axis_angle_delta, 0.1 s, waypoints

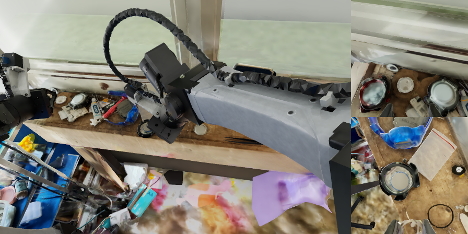R 302 136 49, 16 39 -91, 92 -39 -1, 28. L 332 448 80, 75 16 -65, 22 -98 2, 38. Camera 64 22 536, 47 16 -87, 17 -98 -9

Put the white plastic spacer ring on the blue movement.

right position: 0.7 2.3 0.7; rotation: 0.88 -0.42 -0.24 3.3; gripper: 2.4
left position: 0.1 0.1 0.3; rotation: 0.53 -0.74 -0.41 1.2; gripper: 3.7
